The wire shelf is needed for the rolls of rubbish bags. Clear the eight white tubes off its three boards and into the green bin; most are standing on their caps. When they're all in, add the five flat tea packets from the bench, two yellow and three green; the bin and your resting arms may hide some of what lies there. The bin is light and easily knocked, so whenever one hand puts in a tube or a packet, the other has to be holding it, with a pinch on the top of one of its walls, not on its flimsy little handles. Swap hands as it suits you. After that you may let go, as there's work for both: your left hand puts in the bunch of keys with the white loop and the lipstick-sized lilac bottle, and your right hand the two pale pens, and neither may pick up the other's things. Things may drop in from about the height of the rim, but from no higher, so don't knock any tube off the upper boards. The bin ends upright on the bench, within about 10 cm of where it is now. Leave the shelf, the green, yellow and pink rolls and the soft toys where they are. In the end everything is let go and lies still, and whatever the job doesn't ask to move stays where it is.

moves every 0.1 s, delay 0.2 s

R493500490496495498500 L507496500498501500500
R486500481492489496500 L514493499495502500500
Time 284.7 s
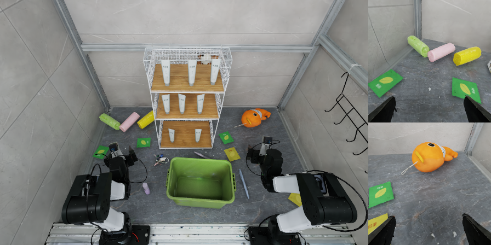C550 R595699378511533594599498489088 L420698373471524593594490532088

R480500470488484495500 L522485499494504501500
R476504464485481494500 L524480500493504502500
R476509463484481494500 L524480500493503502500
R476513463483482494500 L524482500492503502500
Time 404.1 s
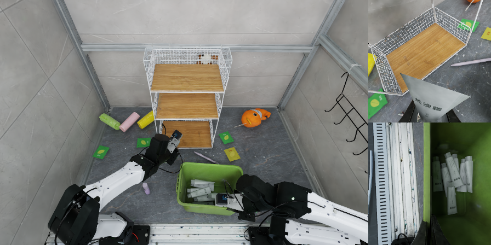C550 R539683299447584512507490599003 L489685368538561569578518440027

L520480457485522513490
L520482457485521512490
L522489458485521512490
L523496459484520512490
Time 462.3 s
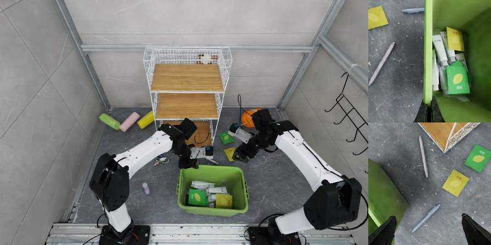C550 R559678357462590523564507576087 L514687341549586486495487401003

R508513542498515494500
R508518544497516493500
R508519542496516492500
R508518543497517492500
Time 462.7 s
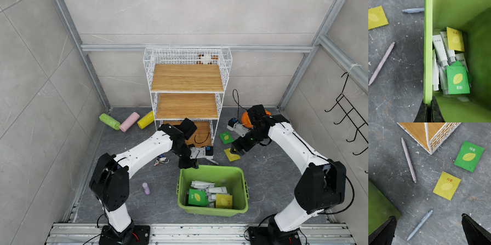C550 R561685369468592522573509568087 L514687341549586486495487401003

R507518542497517492500
R506519540496516491500
R504520540496516491500
R502521538495515491500
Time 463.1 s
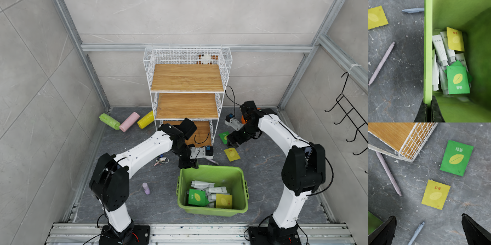C550 R562693381477595520582508557087 L514687341549586486495487401003

R504515524496512492500
R502513520495511493500
R501511518496510493500
R499511521497509493500
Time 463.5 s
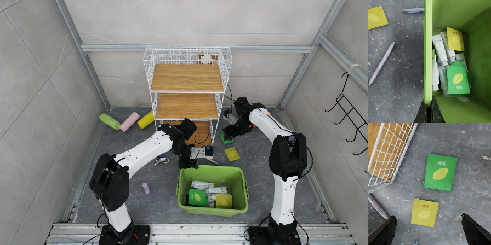C550 R562700394484597519588505547087 L514687341549586486495487401003

R499511513496507494500
R500509508496505494500
R500506507497504495500
R499504508498504495500
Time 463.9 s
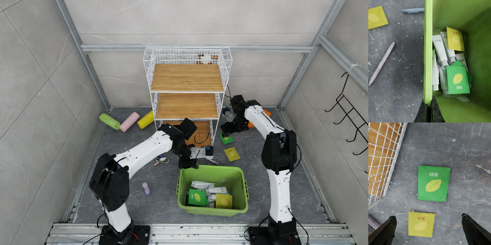C550 R562704401489598518592503540087 L514687341549586486495487401003

R499505506499504495500
R499505505498503496500
R499506504498503496500
R499505506499503496500
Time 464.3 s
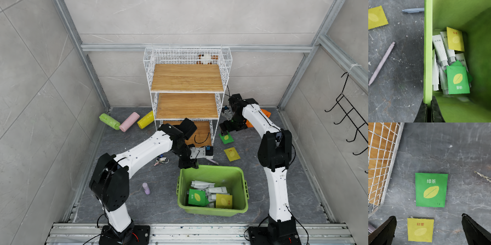C550 R562705404490598517593503537087 L514687341549586486495487401003

R499505505499503496500
R500504503499502496500
R500502501499502496500
R500502498499502496500
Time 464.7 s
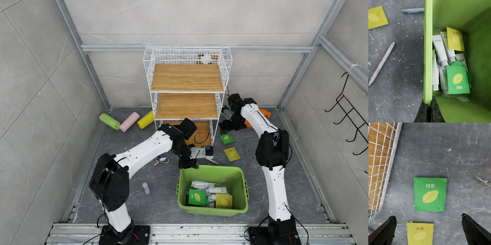C550 R562706406491598517593503536087 L514687341549586486495487401003

R500501498499501496500
R500501498499501496500
R499501498499501497500
R499501499499501497500
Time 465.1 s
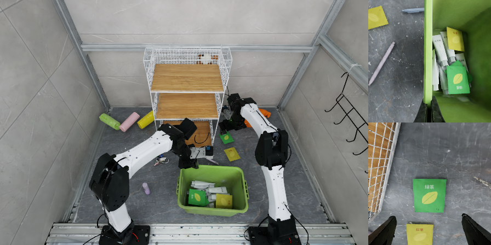C550 R562707407491598517593502536087 L514687341549586486495487401003

hold
hold
R502501499
hold
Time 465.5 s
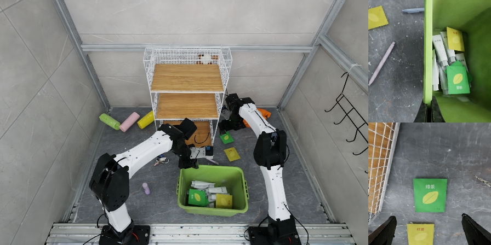C550 R561707406494598516594500535087 L514687341549586486495487401003

hold
hold
R500509501501499501500
R499519501502499501500
R499525501502498501500
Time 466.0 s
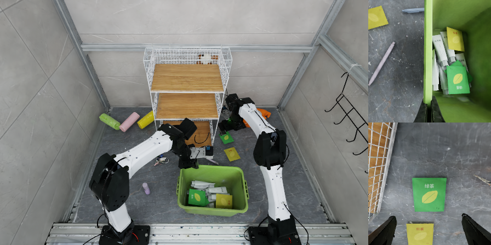C550 R561707406495599516594499535087 L514687341549586486495487401003

R498520504505498502500
R497512509507498502500
R498510508506498502500
R498504508506498502500
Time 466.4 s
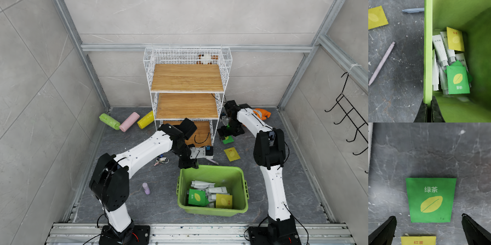C550 R562719404496599512594500535087 L514687341549586486495487401003

R498505506505499502500
R499506503503498501500
R499508502
R499508501
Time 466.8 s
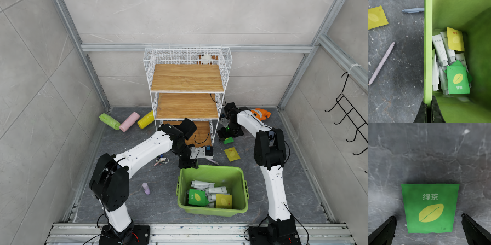C550 R562721404496599514594499535087 L514687341549586486495487401003

R499508500
R499507500
R499508500
R499508500
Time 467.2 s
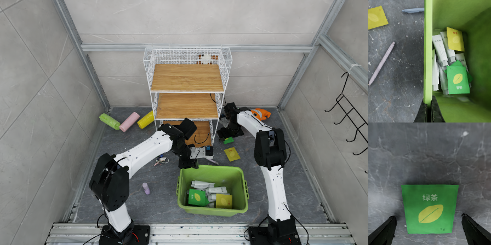C550 R562721405496599515594499535087 L514687341549586486495487401003

R499508500
R499508500500499501460
R499508500500499501460
R500508499500499501460
R500508498499499501460
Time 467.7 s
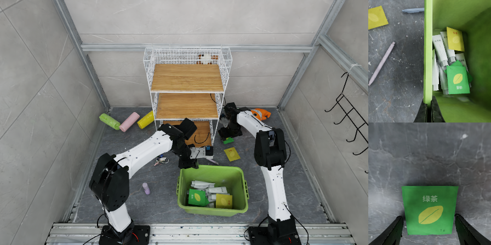C550 R562721405495599516594499535068 L514687341549586486495487401003

R500508498499499501460
R500507498499499500460
R500501495498499500490
R501494493497499500490
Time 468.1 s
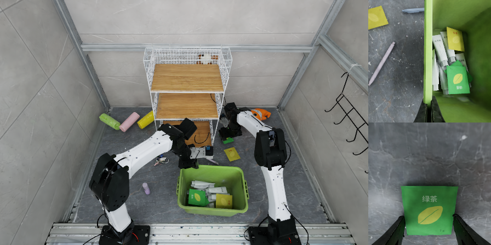C550 R562721405495598517594499535063 L514687341549586486495487401003

R500478496
R499463499499499500490
R499464502
R499475500
R500488495
R500490495
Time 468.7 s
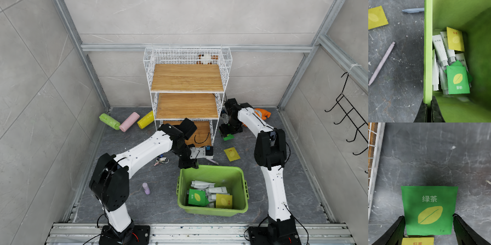C550 R562714406495598517594499535063 L514687341549586486495487401003

R500490499
R499490500
R499490501
R499491502
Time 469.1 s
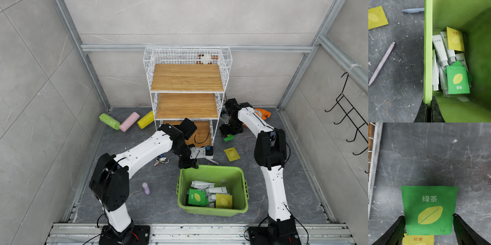C550 R562714405496599515594499535063 L514687341549586486495487401003

R499493502
R499494501
R499495501
R499496501
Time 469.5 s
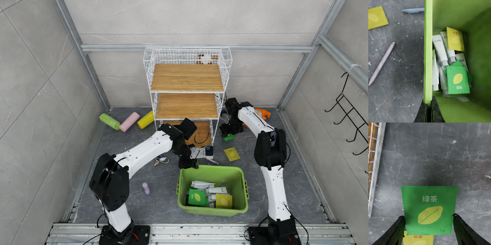C550 R562713405496599515593499536063 L514687341549586486495487401003

R499496501
R499496501
R499496501
R499496501
R499496501
R500497501
R500497500
R500497500
R500498500
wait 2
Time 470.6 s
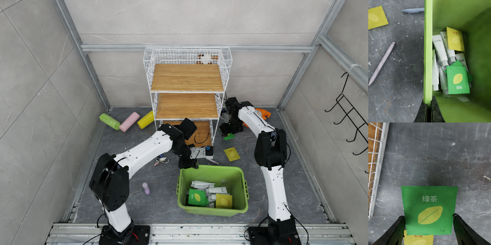C550 R562712405495599515593499536063 L514687341549586486495487401003

hold
R500502499
R500502499
R500502499
R500502499
R500496493502496502490
R501490488504492503490
R501482481506488504490
R501474483509485505490
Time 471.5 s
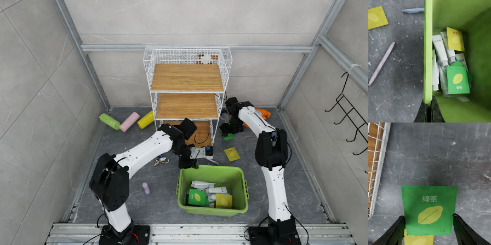C550 R562712403494599515593500537063 L514687341549586486495487401003

R502473480510483506490
R503475475509481506490
R503478471507482506490
R505479470506483505490
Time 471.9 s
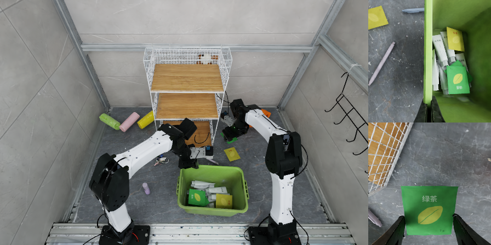C550 R562705395489598519588501548063 L514687341549586486495487401003

R504487480505487504490
R503487479504488504490
R503487475504488504490
R504492478502490503490
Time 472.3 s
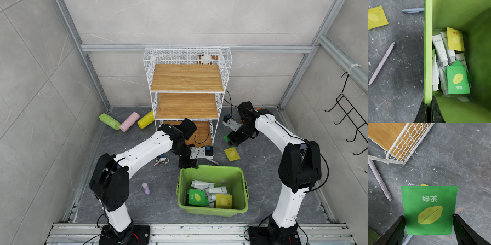C550 R562695383480595523577501563063 L514687341549586486495487401003

R504485475503490503490
R503482471504489504490
R503482462503487504490
R502480459503486504490
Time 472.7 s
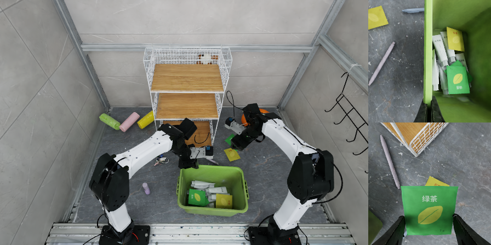C550 R563690376475594525571500570063 L514687341549586486495487401003

R499480461503485504490
R497484461502485504490
R495487460501485504490
R493488459501485503490
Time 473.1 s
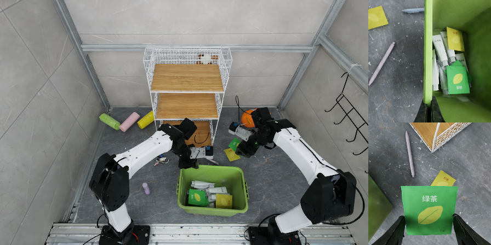C550 R563680362468590528560496580063 L514687341549586486495487401003

R491489459501486503490
R489490459501486503490
R486493459501487503490
R485495459501488503490
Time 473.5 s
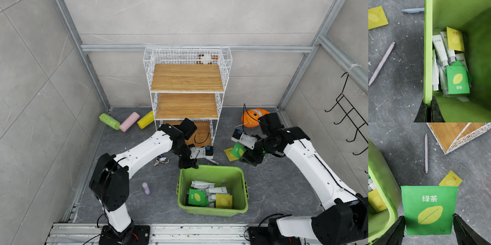C550 R562674352463588529551493586063 L514687341549586486495487401003

R483498460501489502490
R483500462501490501490
R480505466500492500490
R479510469499494499490
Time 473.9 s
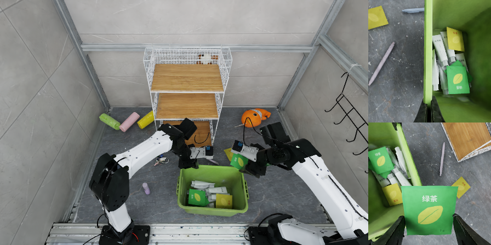C550 R556669336455585529537488592063 L514687341549586486495487401003

R476518474496496497490
R474522480495497496490
R481518493496501497490
R483521499495502496490
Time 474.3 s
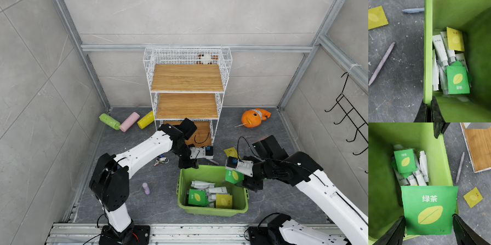C550 R548670323451584522523488597062 L514687341549586486495487401003

R484523503495502495490
R483526501494500495490
R487522502495501496490
R491519503496502496490
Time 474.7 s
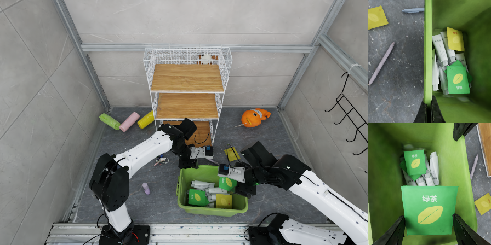C550 R543675319453587516519492598063 L514687341549586486495487401003

R493518503497502496490
R494519503496502496490
R496519503496502495490
R496517503497501496490
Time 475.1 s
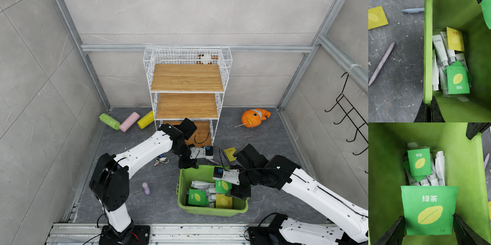C550 R540679318455588513517495598063 L514687341549586486495487401003

R496517502497501496490
R497517502497501496490
R497516502497501496490
R497514503497502496490
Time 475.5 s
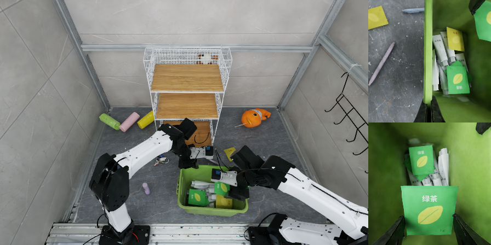C550 R540683317457590510516497599063 L514687341549586486495487401003

R498511503498502497490
R498510504498502497526
R499509504498502497526
R499509504498502497522
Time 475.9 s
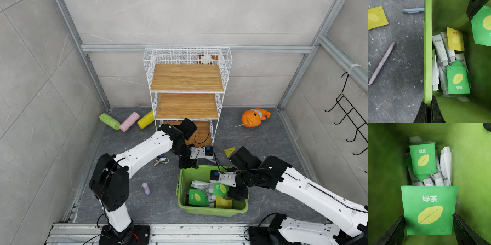C550 R539684317458590508516498599064 L514687341549586486495487401003

R499509504499502497500
R499507504
R500504502
R500502501
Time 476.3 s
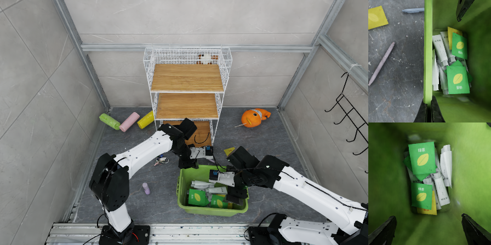C550 R539686317460591508517499599087 L514687341549586486495487401003

hold
hold
hold
hold
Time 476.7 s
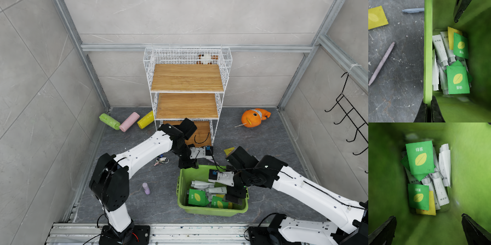C550 R539686318460591508518499598087 L514687341549586486495487401003

R509490499502502502500
R518479498504505505500
R527468502506509508500
R532462505507511510500
R530467514503513509500
R524470522500514508500
R512477516499508506500
